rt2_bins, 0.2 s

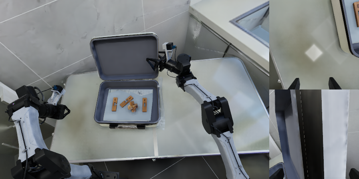R 620 44 205, 51 86 7, 82 -45 -36, 94. L 284 473 203, 36 -7 -93, -18 -98 1, 43. Camera 18 -3 874, 50 17 -85, 9 -99 -14

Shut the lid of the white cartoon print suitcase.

0 110 127 131 116 106 138 2 128 128 128 128 128 128 137
